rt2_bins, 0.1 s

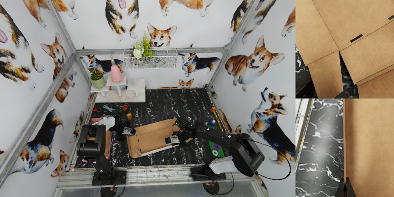R 171 -107 58, -10 45 -89, 97 23 1, 3. L 267 200 32, -1 -51 -86, -95 28 -15, 91. Camera -121 78 895, 65 -3 -76, -4 -100 0

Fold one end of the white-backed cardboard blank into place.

0 128 128 128 128 128 128 255 124 126 130 127 124 126 0
